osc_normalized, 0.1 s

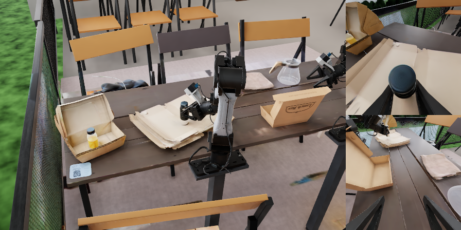R 276 -293 125, 24 85 -47, 96 -27 0, 79. L 282 340 79, 62 64 -45, 68 -73 -10, 41. Camera -747 732 831, 78 -25 -57, -31 -95 0

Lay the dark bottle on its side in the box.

[0.000, 0.000, 0.000, 0.000, 0.000, 0.000, -0.70, 0.014, -0.171, 0.066, -0.076, 0.042, -0.078, 0.36]
